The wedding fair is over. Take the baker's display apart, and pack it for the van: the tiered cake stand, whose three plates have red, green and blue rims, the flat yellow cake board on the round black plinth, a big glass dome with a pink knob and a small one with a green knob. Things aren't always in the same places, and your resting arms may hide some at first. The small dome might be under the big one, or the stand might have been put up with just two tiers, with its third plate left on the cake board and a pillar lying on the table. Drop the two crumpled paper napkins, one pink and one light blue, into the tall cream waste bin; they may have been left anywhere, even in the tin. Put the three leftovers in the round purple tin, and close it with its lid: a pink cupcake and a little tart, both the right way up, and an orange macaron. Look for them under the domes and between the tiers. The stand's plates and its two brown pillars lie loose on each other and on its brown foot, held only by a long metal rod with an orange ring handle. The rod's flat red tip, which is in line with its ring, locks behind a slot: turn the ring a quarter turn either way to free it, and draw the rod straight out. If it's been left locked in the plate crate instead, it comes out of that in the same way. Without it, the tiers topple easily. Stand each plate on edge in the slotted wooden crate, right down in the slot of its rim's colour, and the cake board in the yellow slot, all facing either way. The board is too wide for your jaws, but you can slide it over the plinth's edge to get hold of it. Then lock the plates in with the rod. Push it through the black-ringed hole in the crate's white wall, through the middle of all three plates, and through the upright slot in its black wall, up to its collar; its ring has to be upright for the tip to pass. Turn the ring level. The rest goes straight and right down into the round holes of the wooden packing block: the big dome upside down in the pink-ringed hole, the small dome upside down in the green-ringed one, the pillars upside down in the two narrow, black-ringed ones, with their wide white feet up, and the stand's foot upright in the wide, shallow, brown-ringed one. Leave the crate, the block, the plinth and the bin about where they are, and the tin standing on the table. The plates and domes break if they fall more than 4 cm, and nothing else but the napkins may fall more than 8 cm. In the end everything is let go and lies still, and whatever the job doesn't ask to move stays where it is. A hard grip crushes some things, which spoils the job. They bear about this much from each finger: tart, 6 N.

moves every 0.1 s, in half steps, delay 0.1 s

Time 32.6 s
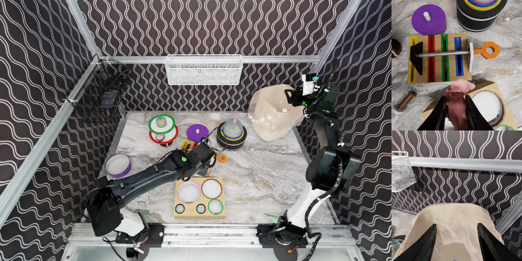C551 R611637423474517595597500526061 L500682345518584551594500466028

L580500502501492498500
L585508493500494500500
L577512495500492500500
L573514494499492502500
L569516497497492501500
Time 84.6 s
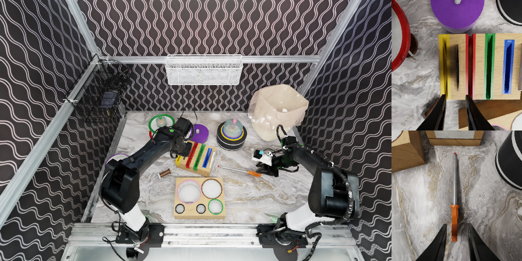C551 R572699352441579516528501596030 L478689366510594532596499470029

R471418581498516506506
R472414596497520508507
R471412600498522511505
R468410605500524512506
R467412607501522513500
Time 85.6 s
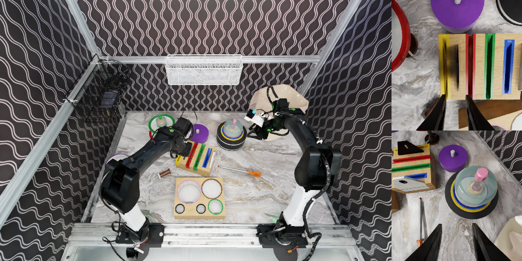C551 R562675390440574530546502589045 L478689366510594532596499470029

R475454550506508509500
R478458541506506506500
R479462536507504504500
R480464530508502505500
R482470524507500504500
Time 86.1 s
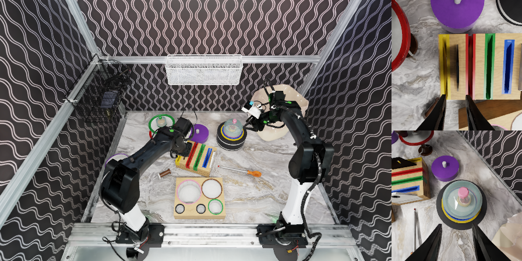C551 R559671398439573533550502587045 L478689366510594532596499470029

R486470522508500503500
R483470522509500504500
R483468520509500504500
R483468522509500504500
R484468521509500504500
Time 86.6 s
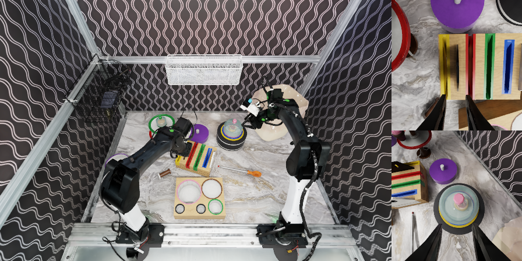C551 R558671401439572533550502587045 L478689366510594532596499470029

R489470514509500504500
R490472508508500503500
R490472505508500503500
R490472505509500501500
R491472506509498501500
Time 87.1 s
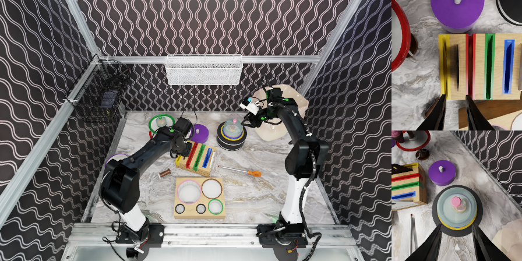C551 R558671402439572533551503586045 L478689366510594532596499470029

R491472506509498501500
R496476507509500501500
R499488502
R500494500
R500494500
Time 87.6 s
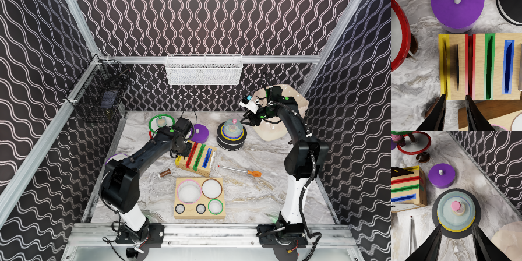C551 R557668403439571535550501586045 L478689366510594532596499470029

R500496500
R498496499
R499496497
R500496496
R500494496
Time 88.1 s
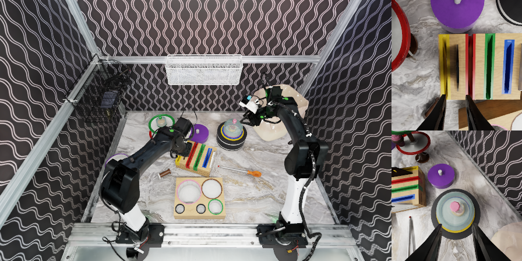C551 R557669404439570536550500586045 L478689366510594532596499470029

R499492497
R499492497
R500494500
hold
hold
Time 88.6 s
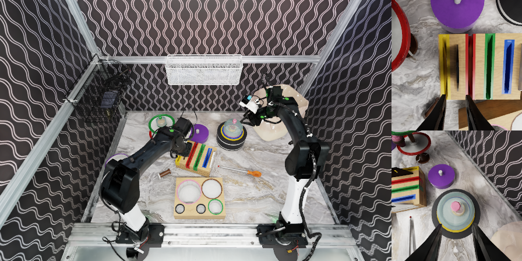C551 R557668403439570536550499586045 L478689366511594532596499470029

hold
R493506503
R487512506
R475526513
R470538517
R478536516
R483538520
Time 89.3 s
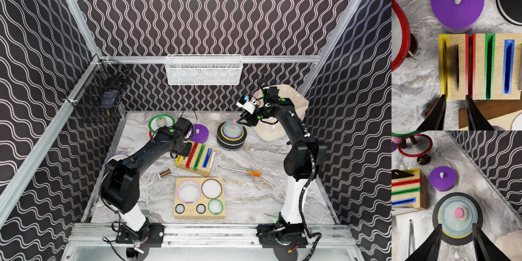C551 R551669404437569536549499587045 L478689366511594532596499470029

R488542523
R489550521495502497500
R490554520494502498500
R490558520492502497500
R491562521491502496500
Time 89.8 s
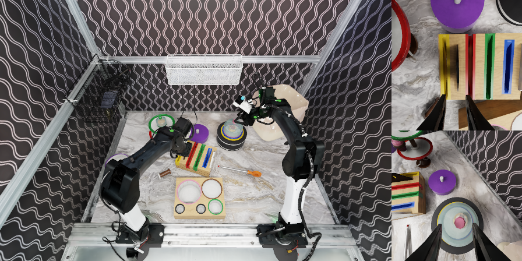C551 R548669405437568538549497587045 L478689366511594532596499470029

R491564521491502496500
R491562518491502496500
R495554518492504497500
R499548516493504496500
R501548513492502497500
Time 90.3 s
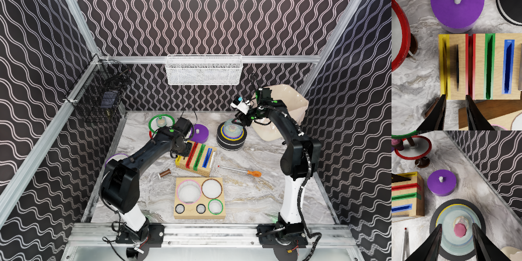C551 R546672407437568538549497587045 L478689366511594532596499470029

R502550511492502497500
R503550509492502497500
R503550509491502496500
R502542508492502497500
R503528507
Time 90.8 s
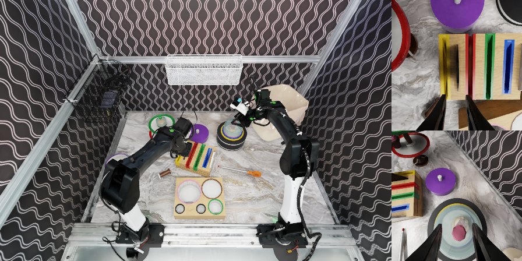C551 R547677408438570536550500587045 L478689366511594532596499470029

R502508504
R502496501
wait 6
R501496498
R501496498
R501496498
R501496498500500500478
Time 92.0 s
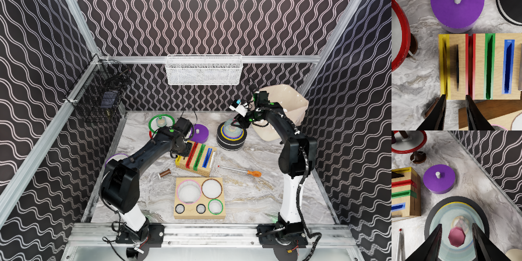C551 R547678408438570536550500587045 L478689365510594531596499470029

R501496498500500500478
R502498497498500499487
hold
hold
hold
R502498497498500499476
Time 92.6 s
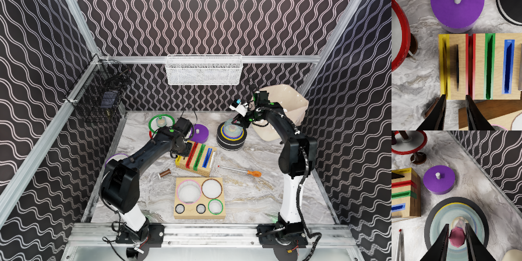C551 R546678408438569536550500587024 L478689365510594531596499470029

R502498497498500499476
R502500497498500499479
R501500498498500499479
R501500498498500499479
R500494500
R498488506
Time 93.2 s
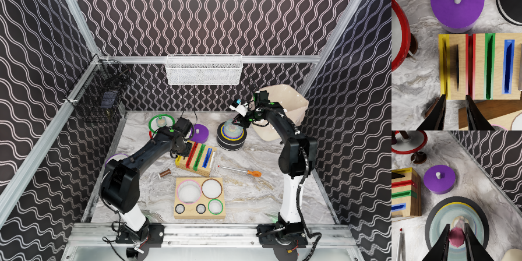C551 R547678408438570535550500587021 L478689365510594531596499470029

R495484511
R493478519
R491472521508498503490
R492466516507498504490
R491460511508498505490
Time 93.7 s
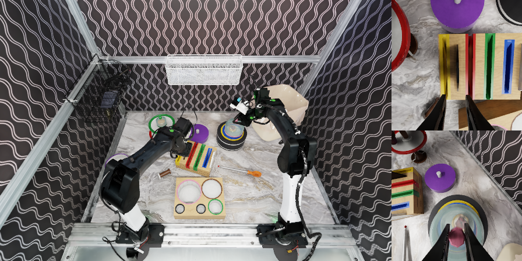C551 R548674407440573534551502586021 L478689365510594531596499470029

R492454509508498505490
R491466511508498505490
R491474513508498505490
R490486515508496505490
R490490515508496505490
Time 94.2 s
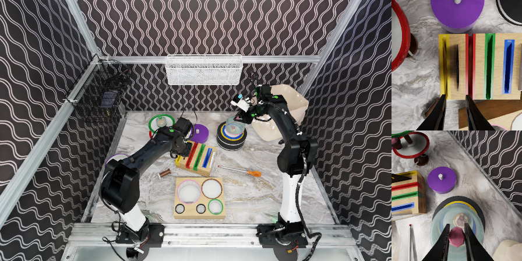C551 R548670406440573533551502586021 L478689365510594531596499470029

R490488520511498505490
R489488521511498505490
R490488522511498505490
R491488518508498505490
R492490512507498504490
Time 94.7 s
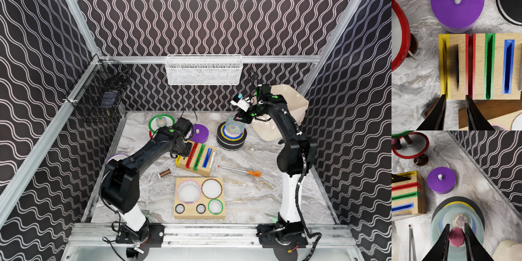C551 R548670408440572535551500586021 L478689365510594531596499470029

R492492505504498505490
R494494501
R494496498
R498498496
R498500496
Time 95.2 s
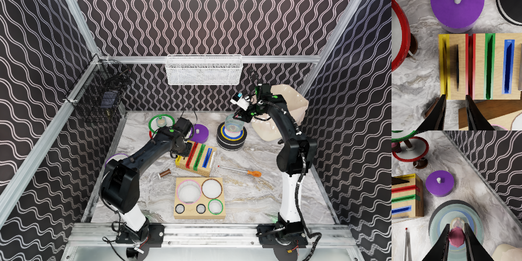C551 R547669409439570536550499586021 L478689365510594531596499470029

hold
hold
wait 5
R499488497 L491494492503500495500
R500474496 L482488484508500491500
R498458496 L469470471517500485500
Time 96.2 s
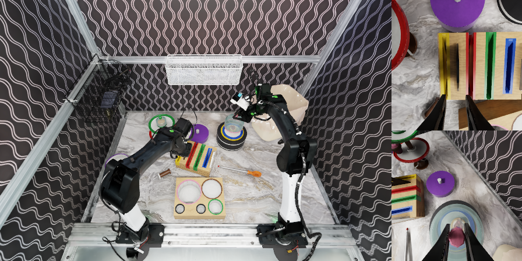C551 R547667409438570536550500586021 L478691363511595530595499470029

R496454495499502502490 L461444468530502476500
R487458487495506508490 L459428471540502471500
R480466480490510515490 L465426473545504467500
R469462475488514523490 L477430476546508465500
R462446471492518531490 L482432479547510464500
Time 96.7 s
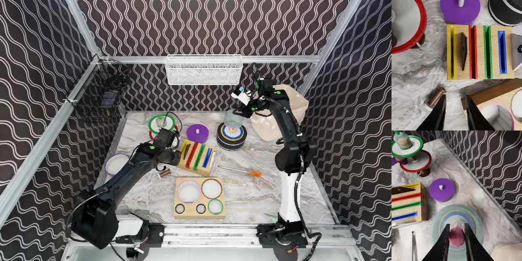C551 R544661408436568537554505584021 L468683353525585546595489470029

R457420467498520539490 L492430483549510465500
R451396469504522545490 L498426484552512464500
R448388469505520551490 L505424484553512465506
R447396471503518554490 L507422485553512465506
R448410466499516557490 L513420484553512465506
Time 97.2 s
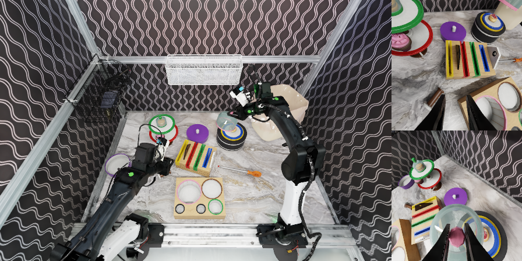C551 R535654400427555540561526575021 L465675345542564565590479462035

R449416465498514556490 L513416484553512465500
R449414460496510557490 L515416484553512465500
R452406457496506557490 L518412483554512464500
R455406452496502557490 L522410481556512465500
R458406447495500556490 L524406477556512465500
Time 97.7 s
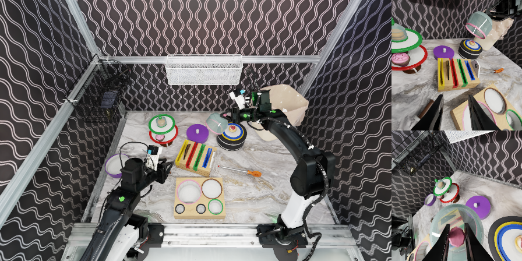C551 R525648390415536539553554565021 L467667340556534576583473451037

R460412441493498555490 L526402474556512465506
R461414435491494554490 L528402471557512463506
R465416432492492552490 L533398467559512464506
R469416430491490551490 L533394464559508464500
R472420425490486548490 L534386462558506461505
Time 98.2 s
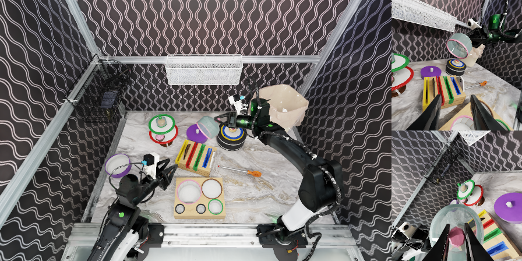C551 R516643377406517531532577555021 L475658333568503573571474435045

R475422420489484547490 L530382460558502461500
R480426416487482546490 L529384459552498464500
R483430413486480543490 L527386458546494465500
R486434410486478541490 L527396462533490474500
R489436410486476541490 L525412469524486482500
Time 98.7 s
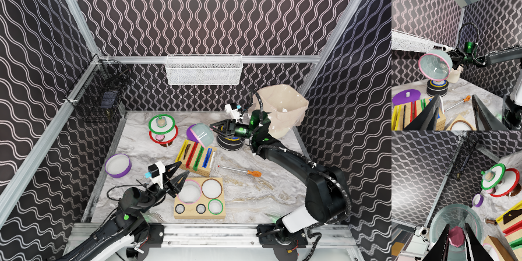C551 R510639361401499515506591540021 L489645322576477561558480421048

R494442413486478536490 L514424478512482489500
R498446422489480531490 L500420488507478490500
R502448435493486526490 L491422496505478489500
R508450455500494522490 L485438505504480491500
R511458476505502518490 L491454511502484494500
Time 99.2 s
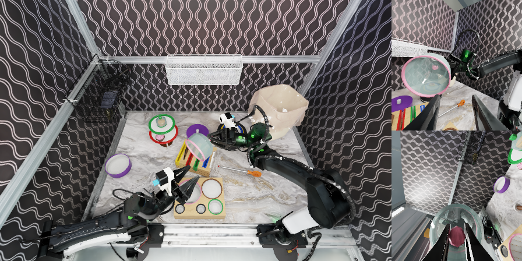C551 R507636347401488499488596525021 L495640317574477563560482422048

R513464491507506514490 L498458511499488494500
R510470499509508513490 L505456510500492496500
R509474501508510510490 L507456512502494494500
R509478504508512510490 L505460515503496492500
R508480505508512510490 L503458514504496491500
